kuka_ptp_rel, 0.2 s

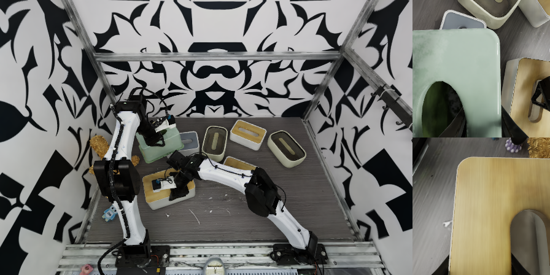R joints 60 139 122 -49 -26 -45, 227 218 70, -19 55 -82, 94 34 0, 51. L joints 1 115 118 -84 21 64, 413 259 201, 15 -35 -92, -90 -45 2, 36. Camera -120 70 886, 63 -1 -78, -1 -100 1

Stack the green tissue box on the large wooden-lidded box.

R: PTP_REL {A1 -0.72, A2 -3.50, A3 -0.30, A4 -2.37, A5 -1.05, A6 -1.31}
R: GRIP(66.2)
L: GRIP(20.0)
